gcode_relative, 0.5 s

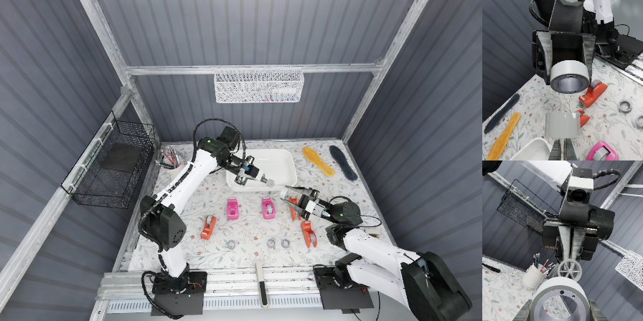R 209 -87 300, 32 91 28, 70 -42 58, 42. L 256 -14 314, -30 -86 -41, -72 49 -49, 4. Camera -121 66 886, 63 0 -77, -2 -100 -1

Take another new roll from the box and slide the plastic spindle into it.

T1 G91 G1 X7.6 Y11.2 Z-0.4 A0.2 B0.2 C0.1 S38.6
T2 G91 G1 X0.0 Y0.0 Z0.0 A0.0 B0.0 C0.0 S0.0
